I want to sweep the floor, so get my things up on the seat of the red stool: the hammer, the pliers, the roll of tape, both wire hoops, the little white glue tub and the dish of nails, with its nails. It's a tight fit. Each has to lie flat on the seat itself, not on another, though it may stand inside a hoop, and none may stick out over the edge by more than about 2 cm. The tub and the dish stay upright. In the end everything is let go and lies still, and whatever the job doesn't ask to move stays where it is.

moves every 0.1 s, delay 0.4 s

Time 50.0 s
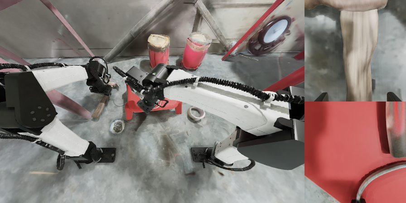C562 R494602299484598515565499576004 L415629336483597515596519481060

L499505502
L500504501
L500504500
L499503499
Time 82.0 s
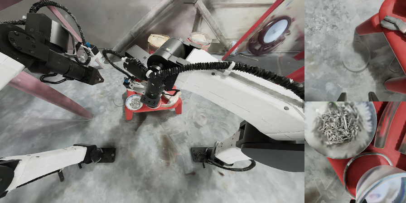C562 R497585300483596520534487593006 L438576322517589542592500462023

hold
hold
hold
hold
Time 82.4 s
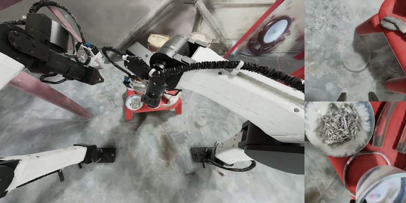C562 R497584300482596521534486593006 L438576322517589542592500462023

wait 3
R500506498
R501511497
R500517497
R499516498501501501496
R497507500502501503496
R496504501503501504496
R496503502503501504496
R498504501502501503496
R498503502502501502496
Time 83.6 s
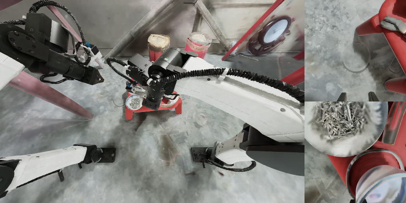C562 R499592298485597518533487593006 L438576323517589542592500462023

R498503502502501502496
R498504501502501502496
R499505501
R499502501
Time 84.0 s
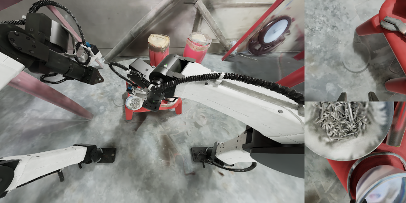C562 R498594299484597519534487593006 L438576323517589542592500462023

R498499501
R498499501
R498499501
R498499501
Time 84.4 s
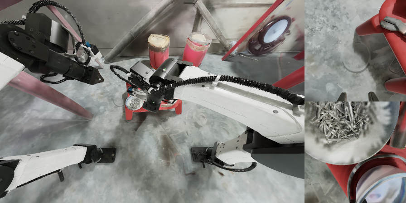C562 R498596299484597520534487593006 L438576323517589542592500462023

hold
hold
hold
hold
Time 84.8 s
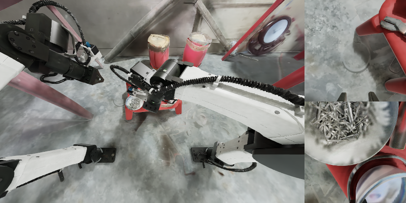C562 R498596299483596520534487593006 L438576323517589542592500462023

hold
R499500501500499501516
R500499500500499500516
R500495499500499500512
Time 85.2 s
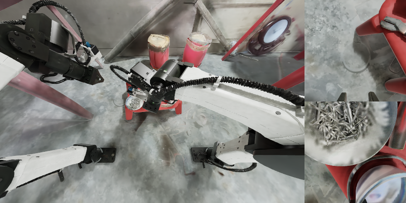C562 R498596299483596521535486593006 L438576323517589542592500462023

R501490498
R500482497
R500474496
R501467494
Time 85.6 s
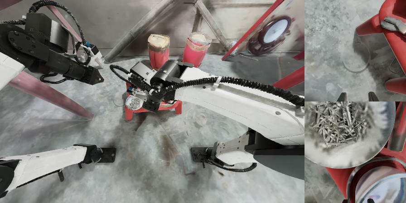C562 R497596299482596521535486593020 L438576323517589542592500462023

R504467491498500497500
R514474493496501495500
R523483496495502494500
R540496504494508494500
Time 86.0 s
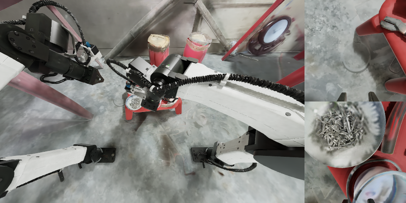C562 R495588299478595524535485592020 L438576323517589542592500462023

R553499510494512497500
R569497518495520502500
R577494519496524506500
R578494522497527510500
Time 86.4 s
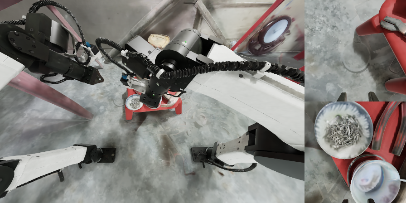C562 R498579299477594524536485592020 L438576323517589542592500462023

R574497526498528512500
R570499528500528513500
R567500528501527513500
R559500526502524512500
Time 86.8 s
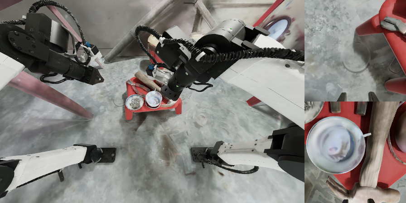C562 R524577307482594529559487580020 L438576323517589542592500462023

R552499524503521512500
R541499521502513510500
R535499518502507508500
R518499512501501506500
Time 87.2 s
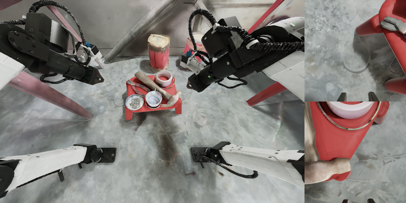C562 R550577316484592536584493554020 L438576323517589542592500462023

R504500507500497504500
R495501504500495503500
R494501504500495503500
R495501504500496502500
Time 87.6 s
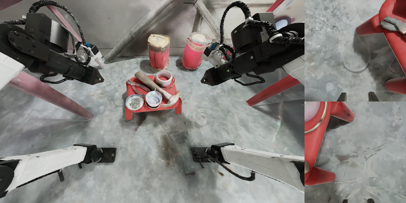C562 R565576322485590542592497539020 L438576323517589542592500462023

R495501504499496502500
R496502503499497502500
R498502503
R499500503
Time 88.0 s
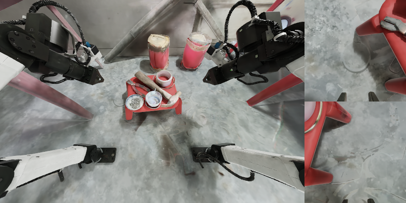C562 R565576322483589542591498540020 L438576323517589542592500462023

R499499502
R500498502
R501498501
hold
